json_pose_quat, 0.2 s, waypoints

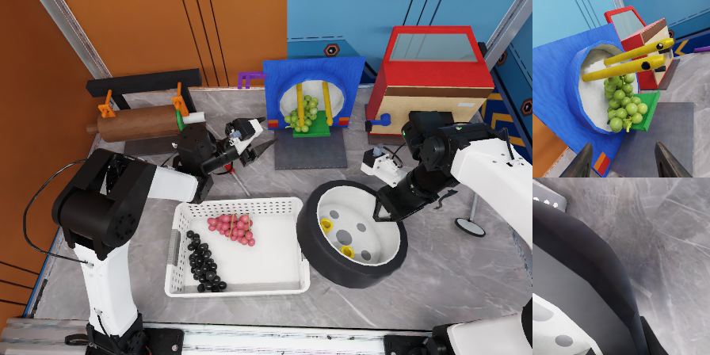R 259 -214 108, -5 31 -95, 50 -82 -29, 25. L 468 36 136, 54 -84 -4, -77 -48 -41, 56. Camera -5 -11 720, 50 7 -86, 3 -100 -6
{"right": {"position": [0.259, -0.214, 0.108], "rotation": [0.157, -0.953, -0.259, -0.015], "gripper": 0.025}, "left": {"position": [0.468, 0.036, 0.136], "rotation": [0.197, 0.546, -0.469, 0.666], "gripper": 0.056}}

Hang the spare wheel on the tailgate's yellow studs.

{"right": {"position": [0.278, -0.173, 0.116], "rotation": [0.252, -0.880, -0.397, -0.066], "gripper": 0.000}, "left": {"position": [0.467, 0.037, 0.136], "rotation": [0.194, 0.548, -0.468, 0.666]}}
